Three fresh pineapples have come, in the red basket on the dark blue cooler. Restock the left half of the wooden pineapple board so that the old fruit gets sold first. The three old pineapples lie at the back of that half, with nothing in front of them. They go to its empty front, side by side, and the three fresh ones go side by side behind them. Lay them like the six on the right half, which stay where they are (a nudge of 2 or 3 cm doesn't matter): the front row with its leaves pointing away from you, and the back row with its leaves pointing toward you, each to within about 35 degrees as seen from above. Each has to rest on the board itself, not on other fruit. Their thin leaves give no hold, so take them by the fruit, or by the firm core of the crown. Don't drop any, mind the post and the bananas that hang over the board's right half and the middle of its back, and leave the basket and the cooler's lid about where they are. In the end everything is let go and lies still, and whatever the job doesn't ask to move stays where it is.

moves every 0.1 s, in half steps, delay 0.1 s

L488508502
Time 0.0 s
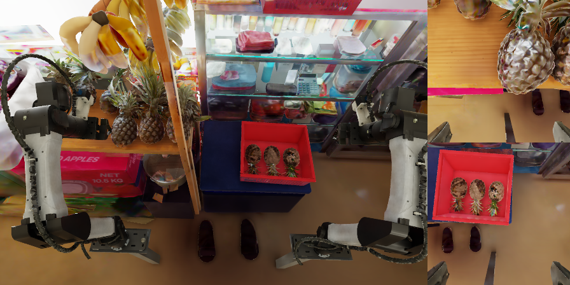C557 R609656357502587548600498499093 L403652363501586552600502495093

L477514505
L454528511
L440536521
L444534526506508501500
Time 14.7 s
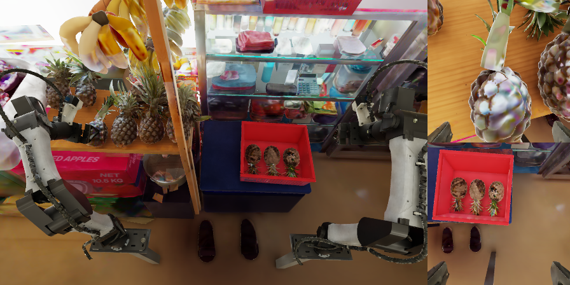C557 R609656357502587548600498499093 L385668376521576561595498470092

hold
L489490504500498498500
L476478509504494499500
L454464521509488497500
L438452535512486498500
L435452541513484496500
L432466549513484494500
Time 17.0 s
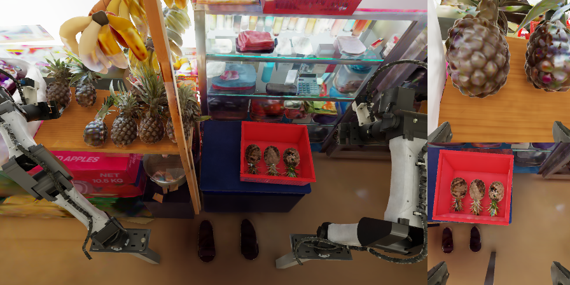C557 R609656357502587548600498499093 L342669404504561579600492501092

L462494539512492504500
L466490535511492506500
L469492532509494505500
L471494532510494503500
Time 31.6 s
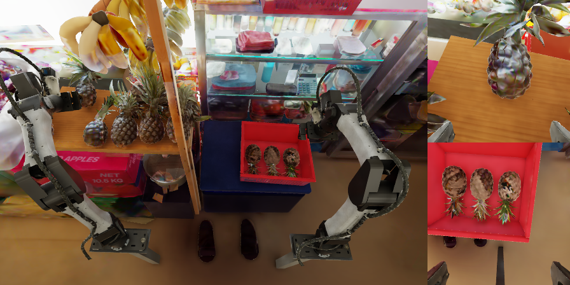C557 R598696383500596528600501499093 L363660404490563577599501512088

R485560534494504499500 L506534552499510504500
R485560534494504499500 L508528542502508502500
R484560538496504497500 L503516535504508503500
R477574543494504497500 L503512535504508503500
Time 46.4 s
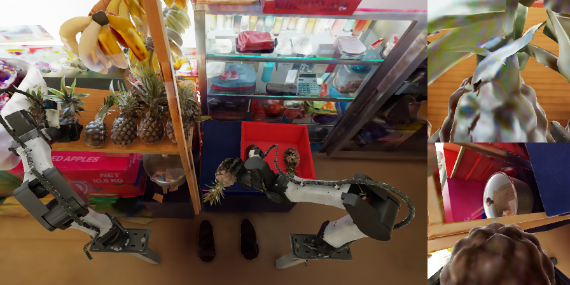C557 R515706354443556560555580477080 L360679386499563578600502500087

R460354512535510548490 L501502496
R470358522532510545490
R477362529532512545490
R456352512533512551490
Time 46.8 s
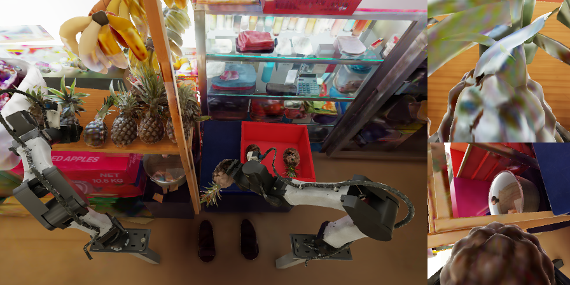C557 R512704352442554561553582479080 L360679385498564577600502501087

R454352509533510551490
R458356510531508549490
R449352504532512555490
R458356512531514553490
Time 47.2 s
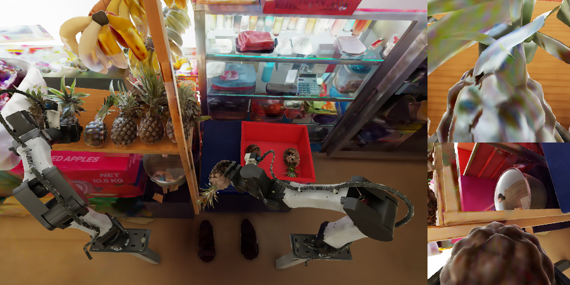C557 R509702350440549563550585481080 L360679385498564577600502501087

R459360514529512551490
R448356506528512555490
R456360512529514553490
R460360512527512551490
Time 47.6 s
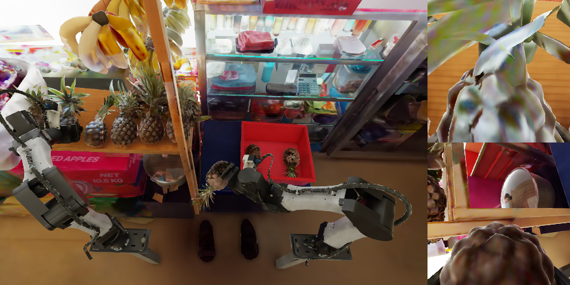C557 R505701347439545565547587483080 L360679385498564577600502501087

R468358522525510550490
R475356529525512550490
R475356529525512550490
R476358527525512548490
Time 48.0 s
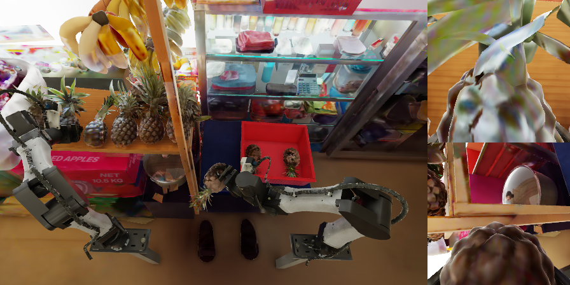C557 R504700347439544566545588484080 L360679385498564577600502501087

R472364522523510548490
R451366501523508550490 L501490496
R435378478523506550490 L501480490
R419392460521504550490 L502472486
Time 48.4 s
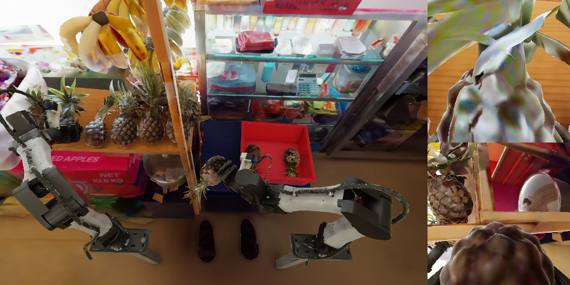C557 R501690348438533571535593488080 L360679385498564577600502501087

R435418472516502543490 L502474488
R442432479512506538490 L506458477
R442434479512510538490 L508446463
R435428478512512540490 L508436457500502498500
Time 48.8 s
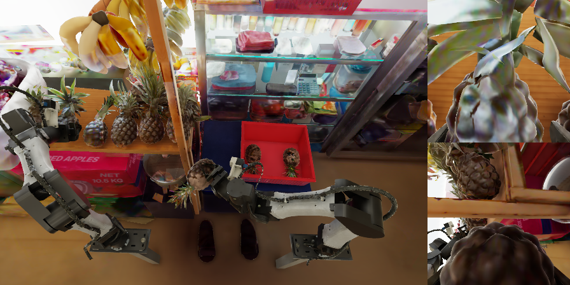C557 R489683342436520574523597493080 L361673382498564577600502501087

R441430475512506540490 L523432453500506498506
R458434482511504536490 L542442452499508496506
R473440492509506534490 L552450449497508493500
R482448499506506527490 L540470461497506493500
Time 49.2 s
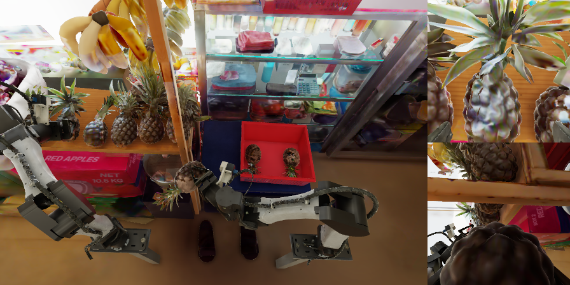C557 R481679338436512576514599497080 L365660376499561579600503500092

R488456498507502523490 L546474462497508493500
R491462495505500521490 L554478464495508493500
R493466495505498519490 L567472459497508495500
R491468495503498519490 L556474466498508498500
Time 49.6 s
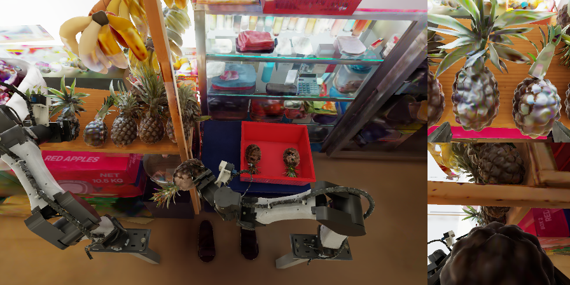C557 R480677339437509577511599497080 L373654370501562579600501497092

R491470495504496517490 L562478467498508498500
R491472495504496517490 L564486467497508495500
R493474495504496515490 L574490463495510493500
R495478495502498510490 L557494468495506495500
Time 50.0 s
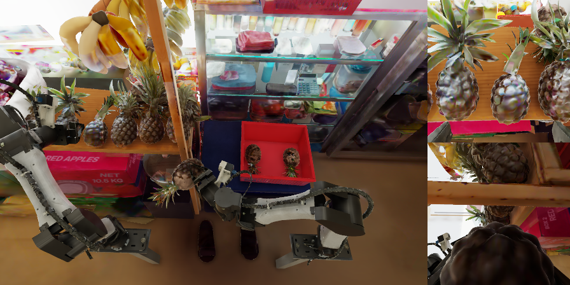C557 R480675338437505577506600498080 L384649365506560580600502491092

R496486497501498506490 L559502468493506495500
R496492497 L563510471491506495500
L572512466488508496500
L553516471488504496500
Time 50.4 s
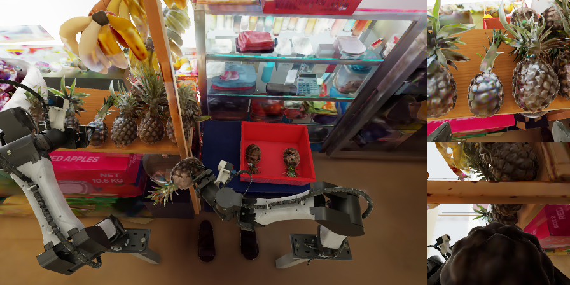C557 R479673338436503577503600499080 L395646361511559580599502485092

L549526469488504496500
L553532471486504496500
L566534467486506496500
L548526475488504496500
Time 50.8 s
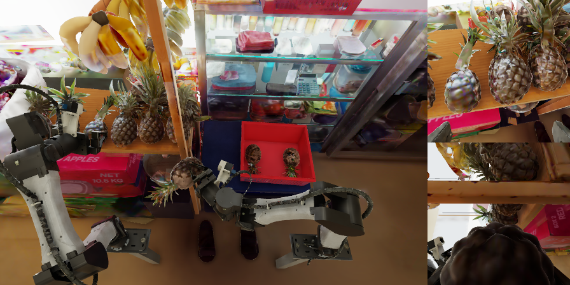C557 R479673338436502577503600499080 L409646355518560578597502476092

L542528474488502498500
L546532475488502498500
L563540471486508498500
L542534476488502498500
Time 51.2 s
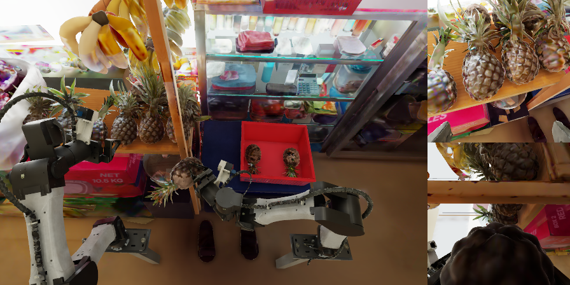C557 R479673338436502577503600499080 L421647348526560575594501466092

L536532477490500501500
L540534478490500501500
L557538472490508501500
L537530481492500501500
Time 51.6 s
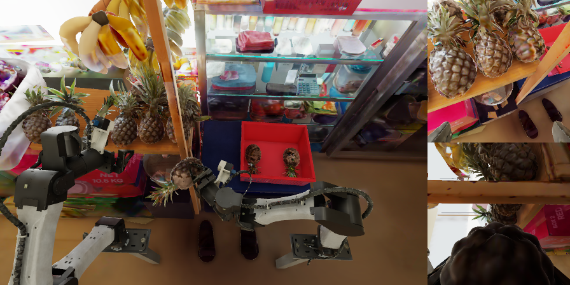C557 R479673338436503577504600499080 L432649342535562570590499456092

L531528484494496501500
L537530483496498501500
L552532475496504501500
L536524489498498500500
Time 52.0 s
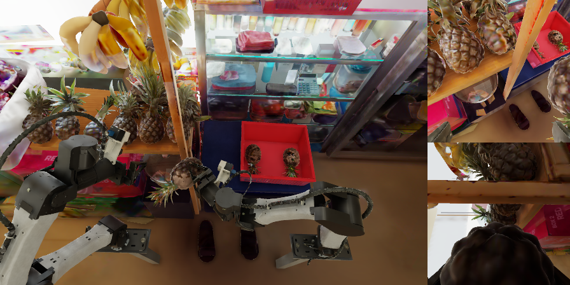C557 R479673338436503577504600499080 L440653335542564564585497447092

L533522493502494500500
L538522489502496498500
L558524474504504499500
L542516488505496497500
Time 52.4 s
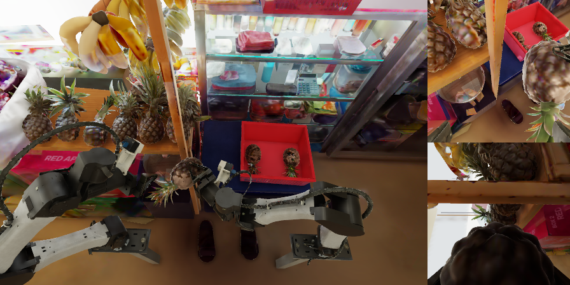C557 R479673338436503577504600499080 L449656328549565558579496438092

L537516493507492497500
L535516499506490499500
L540518492506494499500
L537518495504494501500
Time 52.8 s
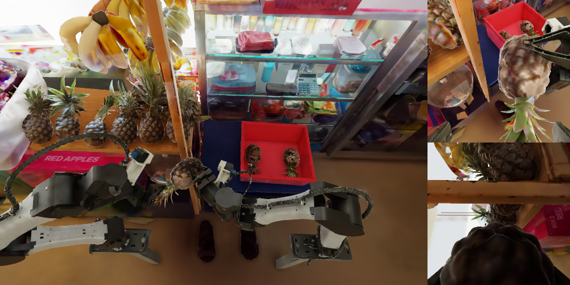C557 R479673338436503577504600499080 L455658322554564555574494433092

L530516500504492501500
L523514506506490501500
L519512505506492501500
L518514505506492501500
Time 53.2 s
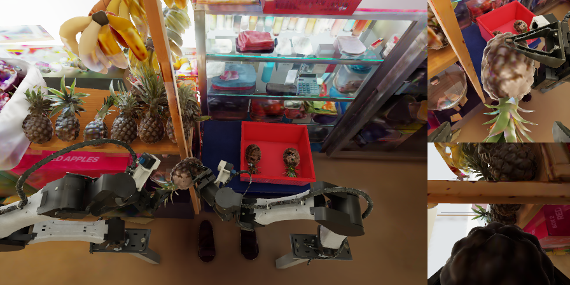C557 R479673338436503577504600499080 L460660319556563553572493431092

L517512507506492503500
L519514505506494503500
L519514505506494503500
L518514505508494503500
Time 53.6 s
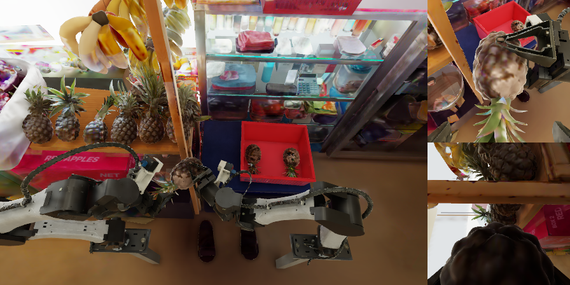C557 R479673338436503577504600499080 L462660317557563552572493430092

L513512510508494503500
L508510513507492505500
L506510515505492505500
L506510515505492505500
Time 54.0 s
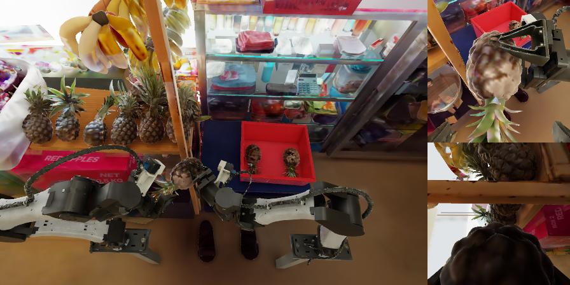C557 R479673338436503577504600499080 L463660317558563552571493430092

L504510515505492505500
L504508511506494503500
L503506509504494503500
L501500506
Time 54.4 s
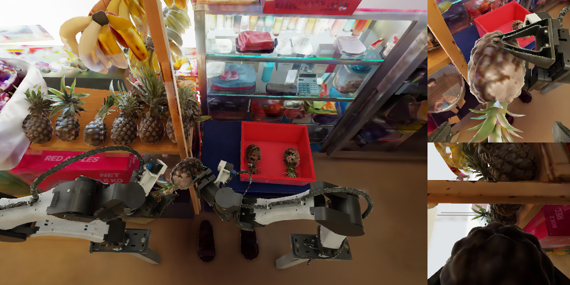C557 R479673338436503577504600499080 L464662318555563555573496432092

hold
hold
hold
hold
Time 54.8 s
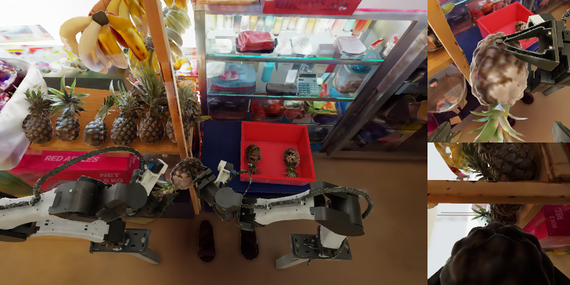C557 R479673338436503577504600499080 L464662318555562556574496432092

L505506507
L510514516
L526532532
L537544536500508500500
L542538529500512500500
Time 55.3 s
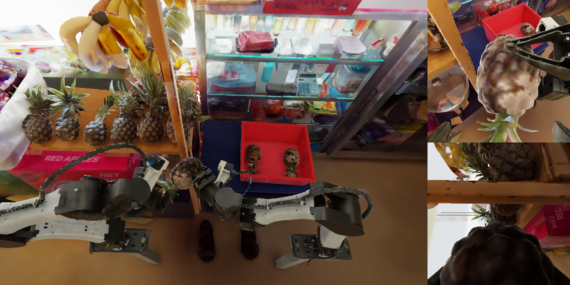C557 R479673338436503577504600499080 L464665323551562559577496437092

L548528517500516498500
L547518511501516496500
L541516512501514496500
L533514509499512496500
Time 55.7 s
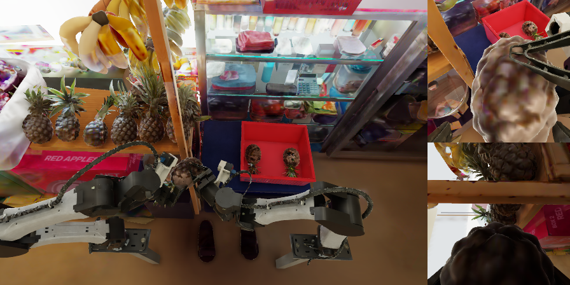C557 R479673338436503577504600499080 L470671328552563558576497435092

L529512508501510496500
L523512507500508498500
L519512507500506500500
L517512507500506500500
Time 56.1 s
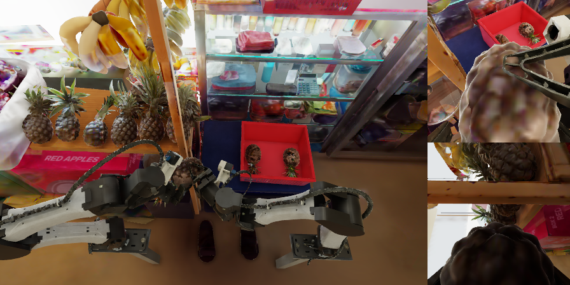C557 R479673338437503577504600499080 L473673330554562557575496434092

L515514506500506500500
L514514504500506500500
L510512499500508502500
L507510497500508502500
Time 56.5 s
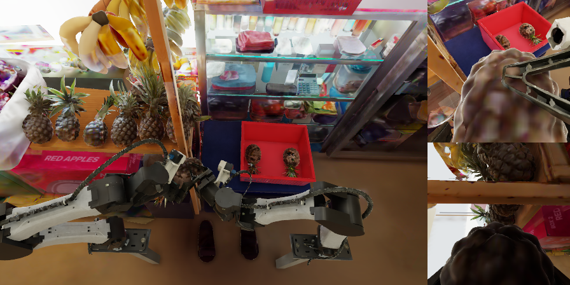C557 R479674338437504577505600499080 L474674332554562558575495435092

L505510495499508504500
L505510495499506504500
L503510494497506504460
L503510494498506502460
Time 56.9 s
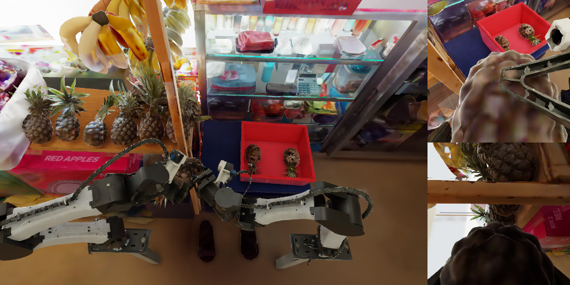C557 R479674338437504577505600499080 L476674332555562556574495433080

L496510497499502504460
R500496498 L496510497499502504460
R500496498 L496508497499502506460
R500494498 L496508497
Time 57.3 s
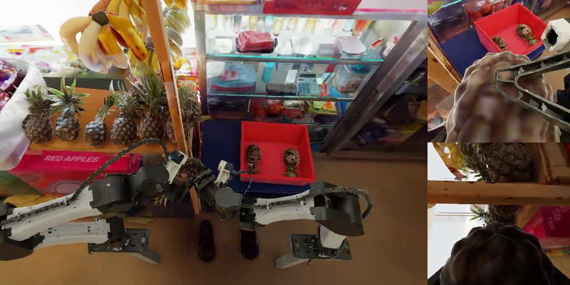C557 R479674338437504577505600499080 L476674332556561556574494433080

R500496498 L496508497
R500496500 L496506497
R500496500 L496506497
R500496500 L496506497
R500496500 L496506497
R500496500 L496506497
L496504497
L496504497
L496504497
L496504497
L496504499
L496504499
L496504499
R500496500
R500496500500500502514
R502496500500500502514
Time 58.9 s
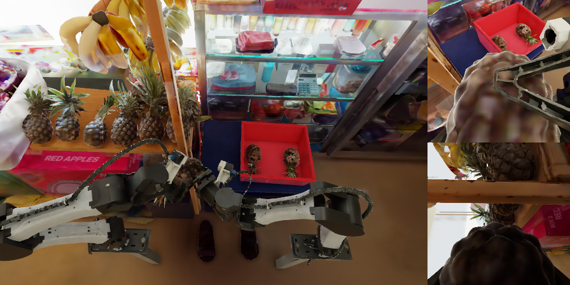C557 R479674338436504577505600499080 L475674331556561556573495432080

R502496500500500502512
R504502503
R504502503503502494500 L500498502499496496490
R504502503 L500498502499496496490
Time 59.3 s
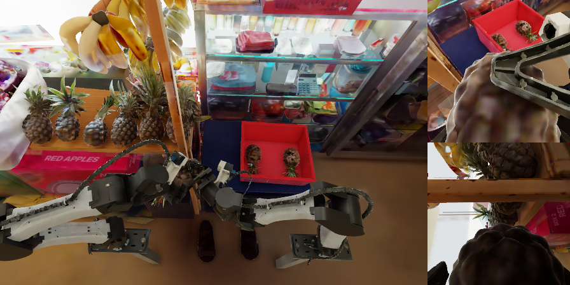C557 R479673338435503576502600498093 L475675331555563555572497431080

R514502490 L500498502499496496490
R521502479
R544508464501500492500 L485494504
R564512453501500490500 L469490507
R568526478498498484500 L439484519506490501490
